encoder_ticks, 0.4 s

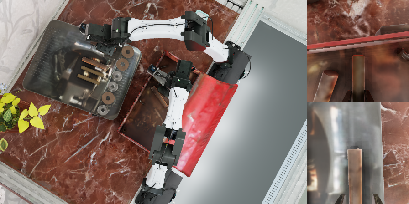R joints 27 123 112 -56 9 17, 463 -94 135, 40 4 -91, 14 -99 2, 33. L joints -74 122 87 -46 -24 -65, 184 -88 32, 42 -3 -91, -12 -99 -2, 14. Camera 102 123 1292, 6 -10 -99, -86 -51 0
2359,3453,3319,1411,2145,2244,33,1210,3435,3033,1528,1777,1310,14

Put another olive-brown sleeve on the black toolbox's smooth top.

2364,3305,3191,1383,2157,2297,33,1197,3351,3071,1411,1773,1289,0
